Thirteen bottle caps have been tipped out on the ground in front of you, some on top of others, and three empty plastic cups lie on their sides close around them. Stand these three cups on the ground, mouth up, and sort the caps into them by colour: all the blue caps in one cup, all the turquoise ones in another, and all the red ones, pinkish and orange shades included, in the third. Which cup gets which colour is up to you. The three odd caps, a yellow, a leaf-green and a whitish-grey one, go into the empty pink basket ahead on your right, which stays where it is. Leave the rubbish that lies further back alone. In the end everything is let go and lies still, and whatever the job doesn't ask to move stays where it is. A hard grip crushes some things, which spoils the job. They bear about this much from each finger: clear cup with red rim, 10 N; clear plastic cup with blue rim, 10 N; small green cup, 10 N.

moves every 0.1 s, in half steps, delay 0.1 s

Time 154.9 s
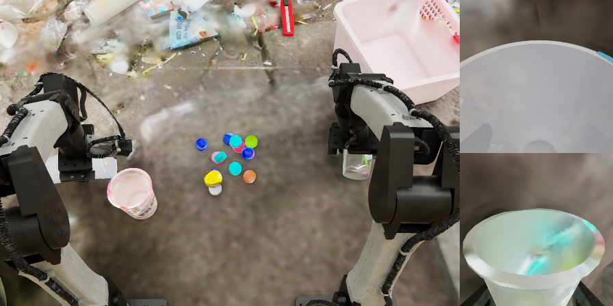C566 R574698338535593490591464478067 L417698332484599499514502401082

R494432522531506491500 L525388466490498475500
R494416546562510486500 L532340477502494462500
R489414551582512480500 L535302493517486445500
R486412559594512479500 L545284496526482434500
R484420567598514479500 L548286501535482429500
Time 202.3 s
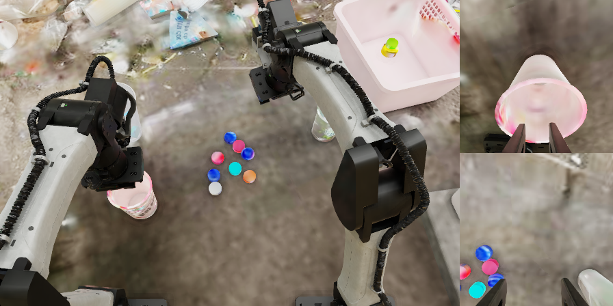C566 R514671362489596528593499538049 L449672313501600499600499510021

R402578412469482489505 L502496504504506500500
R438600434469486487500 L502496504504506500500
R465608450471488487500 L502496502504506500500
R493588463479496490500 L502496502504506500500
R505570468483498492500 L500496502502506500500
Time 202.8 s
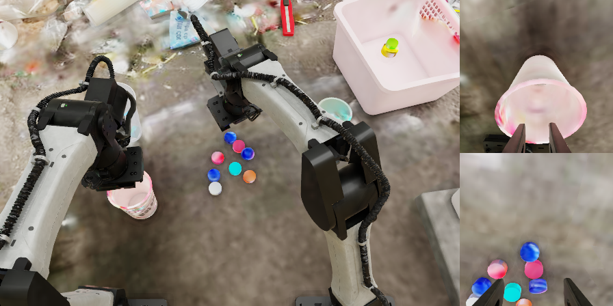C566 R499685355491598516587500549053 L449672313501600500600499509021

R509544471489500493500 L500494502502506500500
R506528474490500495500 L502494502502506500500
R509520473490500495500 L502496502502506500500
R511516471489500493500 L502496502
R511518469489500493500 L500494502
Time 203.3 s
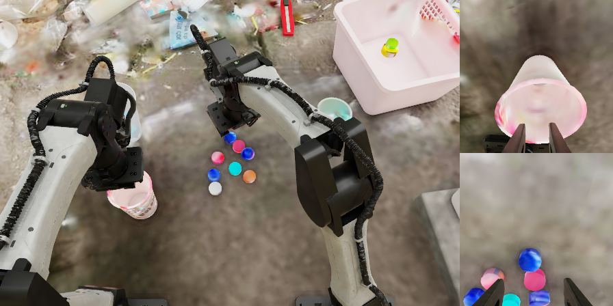C566 R499690355491598515587500549053 L449672313501600500600499509021

R511518469489500493500 L502496502
R511518469489500493500 L502496502
R511518469489500493500 L502496502
R513518469487500493500 L500496502
R513518469487500493500 L500496502
R513518467487500493500 L502496502
R511518467487500493500 L502496502
R511518467487500493500 L502496502
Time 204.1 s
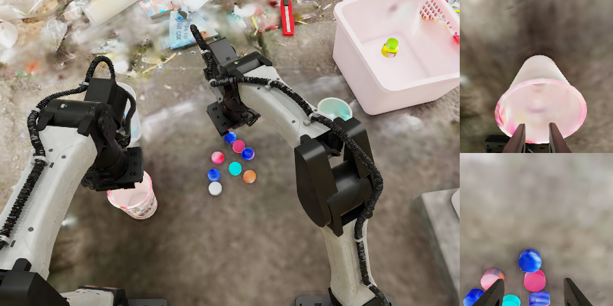C566 R499690355491598515587500549053 L449672313501600500600499508021

R511516467487500493500 L500496502
R511516467487500493500 L500496502
R511516467487500493500 L500496502
R511516467487500493500 L500496502
R511518467487500493500 L500496502
R513516469489500493500 L500496502
R511514473491500493500 L500496502
R508512475490500495500 L500496502
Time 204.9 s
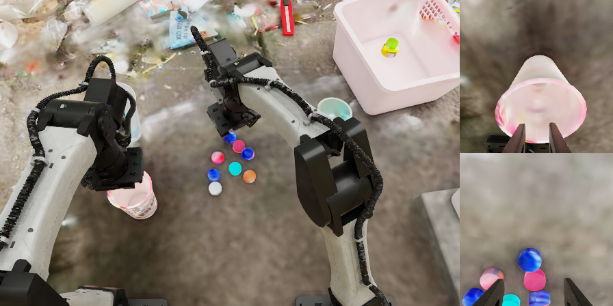C566 R499691354492599514587501549053 L449672313501600500600499507021

R508508479492500495500
R508508479492500495500
R508508479492500495500
R508508479492500495500
R501528486494500497500
R495546493498500498500
R490558497
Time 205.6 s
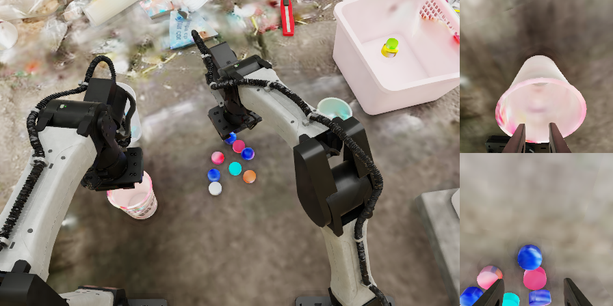C566 R500693352493599512587501549053 L449672313501600500600499506021

R486564503500500500500
R485554507
R487540511504502502500
R489522509
R489510509504502502500
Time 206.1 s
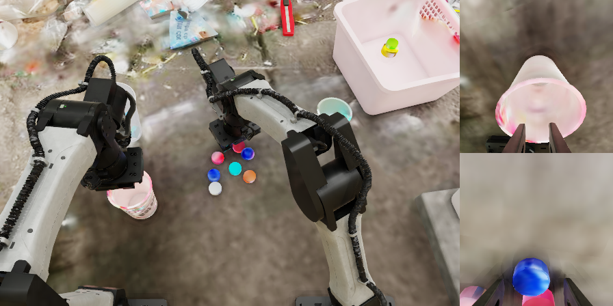C566 R500703351495600508587501549053 L449672313501600500600499506021

R489506507504502502467
R489506507504502502467
R491504507504502500483
R493506505502502500493
R493506505502502500493
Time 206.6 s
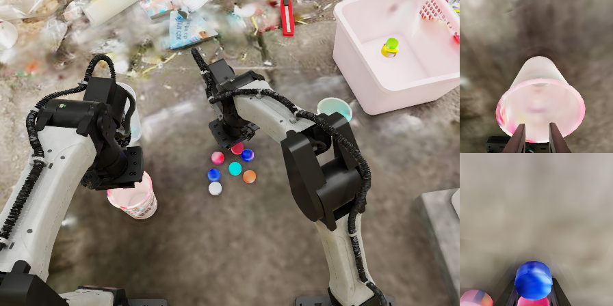C566 R499704351494599509587501549028 L449672314501600501600499506021

R493506505502502500493
R503474490498500498490 L522482500498486500500
R510444475492500495490 L544462500496474500500
R536400475493498493490 L587456514496466500508
R560360480492494495490 L617470521492460499508
R599344497498494498490 L636512525488458499511
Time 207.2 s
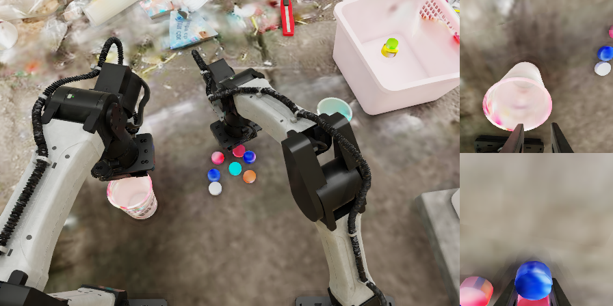C566 R502700347498600502586501550028 L462662319503600508599496513029

R634342509502494500490 L638542525486456499506
R658358507498494498490 L634562523488456501509
R661376497494492497490 L637566533492456499506
R652386490492490497490 L643566542496458498509
R648386486492488497490 L646566548498460498506
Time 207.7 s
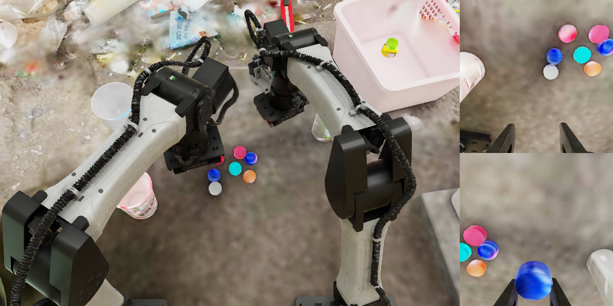C566 R531680353499600499588501548028 L490670324502600502595497530042

R639388497500490498490 L632576545500464496508
R632400506504492498490 L617586539500468496505
R600458505502494496490 L578596525498472498506
R570512505500496496490 L552598521498478500500
R535548489492496497490 L523588508498484502500
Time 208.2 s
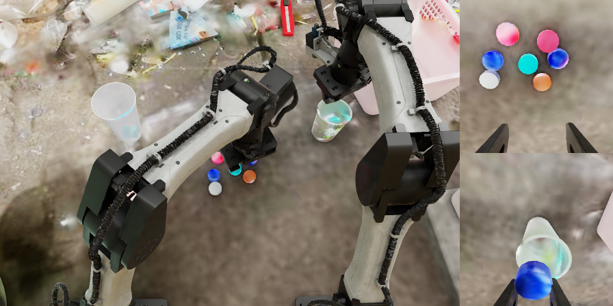C566 R555667357499600504589499546028 L510682330504600504590495543053

R515554485490496497490 L506582497493490505500
R511526495 L499570488491494507500
R508506503 L497558488491496507500
R507496507504496498490 L497550488491496507500
R508496503 L497548486491498507500
